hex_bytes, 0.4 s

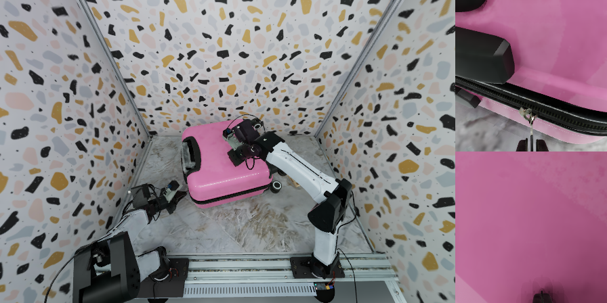R 30 568 451, -38 82 44, 75 -1 66, 0. L -197 711 335, 67 45 60, 64 6 -76, 5. Camera 802, 1 77 64, 100 -1 0

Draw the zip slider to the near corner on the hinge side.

800800800800800800FFF83F63689578F87B78CFFF
